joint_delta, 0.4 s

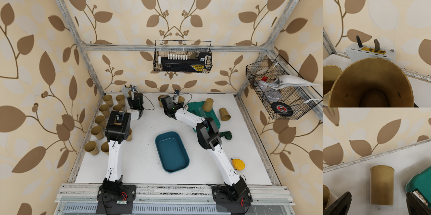R joints 37 147 122 -15 53 34, 581 -38 98, 85 -36 -39, -40 -92 -2, 82. L joints -10 134 87 29 -31 -9, 628 286 98, 89 37 -27, 38 -92 -1, 63. Camera -118 63 883, 63 1 -78, 1 -100 0

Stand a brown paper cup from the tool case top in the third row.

R499515500503513498501 L505497493505496497493
